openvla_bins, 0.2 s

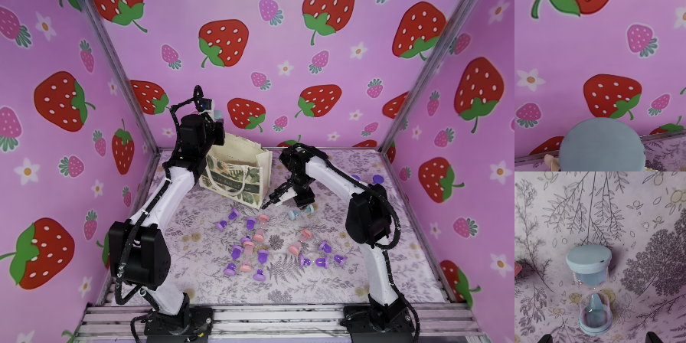R 159 112 919, 6 62 78, -31 -73 61, 61. L -137 -168 804, 19 -64 74, 98 15 -12, 35. Camera 880, 0 -64 -77

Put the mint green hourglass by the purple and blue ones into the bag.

128 132 133 128 128 128 168 128 128 128 128 128 129 0
